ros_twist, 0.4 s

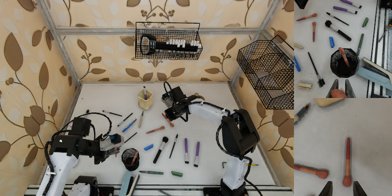R 395 -74 87, 36 26 -90, 56 -83 -2, 30. L 135 183 196, 20 -69 -70, -97 -22 -6, 11. Camera -141 44 857, 66 1 -75, 1 -100 -1

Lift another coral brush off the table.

right_twist: {linear: {x: 0.000, y: -0.002, z: -0.002}, angular: {x: -0.01, y: 0.01, z: 0.01}}
right_gripper: {position: 0.030}
left_twist: {linear: {x: -0.001, y: 0.001, z: -0.001}, angular: {x: 0.01, y: 0.01, z: 0.00}}
left_gripper: {position: 0.000}
